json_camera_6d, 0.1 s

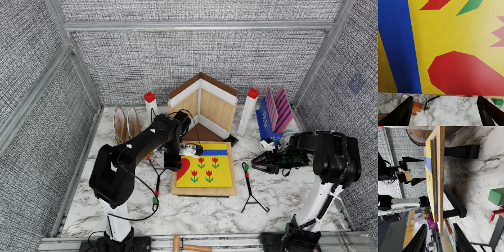R 275 158 861, -96 14 22, 26 63 73, 35. L -59 144 870, 4 61 79, 1 79 -61, 84. Camera 873, 0 -65 -76
{"right": {"position": [0.275, 0.158, 0.861], "rotation": [0.039, -0.761, 0.648, 0.260, 0.633, 0.729], "gripper": 0.035}, "left": {"position": [-0.059, 0.144, 0.870], "rotation": [0.999, -0.029, -0.028, 0.006, 0.792, -0.611], "gripper": 0.084}}

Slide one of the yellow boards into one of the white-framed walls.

{"right": {"position": [0.267, 0.160, 0.860], "rotation": [0.039, -0.732, 0.680, 0.213, 0.671, 0.710], "gripper": 0.036}, "left": {"position": [-0.063, 0.155, 0.871], "rotation": [1.000, -0.006, 0.000, 0.004, 0.771, -0.637], "gripper": 0.084}}
